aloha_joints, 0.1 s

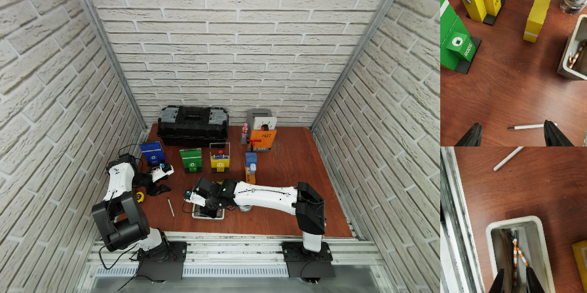R joints 70 111 88 -43 -2 -7, 153 132 111, 9 39 -91, 97 -23 0, 20. L joints 27 84 60 -71 40 95, 250 306 146, 23 -61 -76, -92 -39 3, 59. Camera -117 68 885, 62 0 -78, 0 -100 1
[0.467, 1.466, 1.051, -1.238, 0.701, 1.655, 0.65, 1.222, 1.945, 1.531, -0.743, -0.038, -0.119, 0.22]

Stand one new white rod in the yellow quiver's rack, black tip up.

[0.467, 1.466, 1.051, -1.238, 0.701, 1.655, 0.66, 1.213, 1.906, 1.487, -0.751, -0.040, -0.101, 0.22]
